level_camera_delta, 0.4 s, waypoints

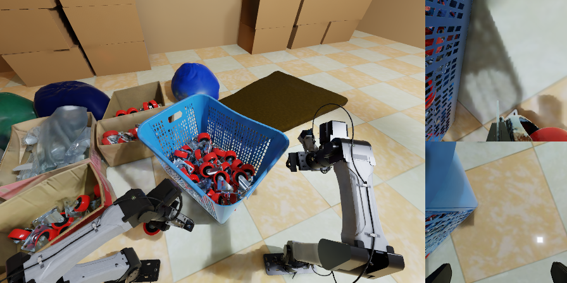R 347 535 384, -4 89 46, 100 2 5, 92. L -145 671 238, 18 95 25, -40 31 -87, 3. Camera 833, 1 73 68, 100 -1 0

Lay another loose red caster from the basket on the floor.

R500500500 L494547512504500509497
